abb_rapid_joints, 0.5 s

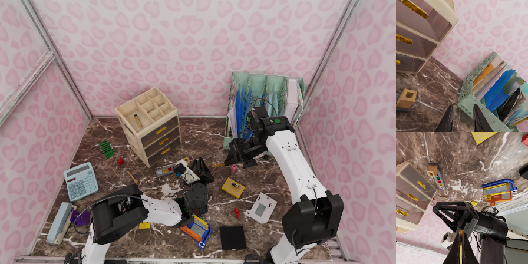R joints 11 96 96 -82 -35 80, 299 -149 249, 1 59 -81, -92 -32 -25, 5. L joints -63 119 59 60 -65 -42, 344 -44 182, 100 3 0, 3 -75 67, 26. Camera -103 -57 912, 63 2 -77, 1 -100 -1
T_ROB_R: MoveAbsJ [11.4,95.6,96.4,-82.0,-35.1,79.9], vmax, fine, tool0;
T_ROB_R: g_MoveTo 5.0;
T_ROB_L: MoveAbsJ [-63.1,118.6,58.9,59.9,-65.3,-41.9], vmax, fine, tool0;
T_ROB_L: g_MoveTo 26.3;

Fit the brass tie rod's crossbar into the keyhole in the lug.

T_ROB_R: MoveAbsJ [14.3,111.1,115.3,-82.4,-43.9,99.3], vmax, fine, tool0;
T_ROB_R: g_MoveTo 0.0;
T_ROB_L: g_MoveTo 26.9;
